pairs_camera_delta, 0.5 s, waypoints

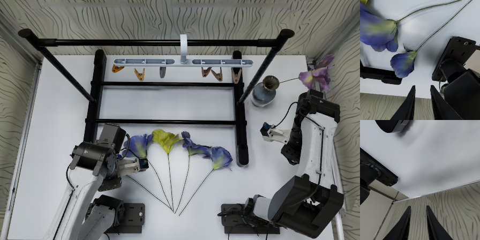R 357 119 825, 18 60 78, 63 -68 38, 31. L -214 176 827, -12 37 92, 22 92 -34, 30. Camera 974, -2 -33 -94

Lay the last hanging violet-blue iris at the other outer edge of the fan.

R: position x=-1 y=+1 z=+0 rotation rx=-0.1 ry=-0.2 rz=-0.8 grip=+1 | L: position x=-80 y=-6 z=-8 rotation rx=-0.9 ry=-13.1 rz=-33.0 grip=+1
